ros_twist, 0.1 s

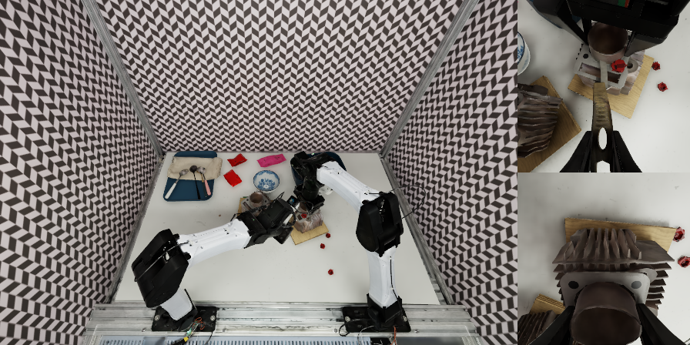R 362 -115 104, -1 0 -100, -88 -47 1, 55. L 274 -24 124, 47 -43 -77, -68 -73 0, 23. Camera -115 61 899, 63 1 -78, 0 -100 -1

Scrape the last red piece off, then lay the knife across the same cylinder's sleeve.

right_twist: {linear: {x: 0.000, y: 0.000, z: 0.000}, angular: {x: 0.00, y: 0.00, z: 0.00}}
right_gripper: {position: 0.042}
left_twist: {linear: {x: -0.104, y: -0.097, z: 0.019}, angular: {x: -0.24, y: 0.20, z: -0.47}}
left_gripper: {position: 0.008}
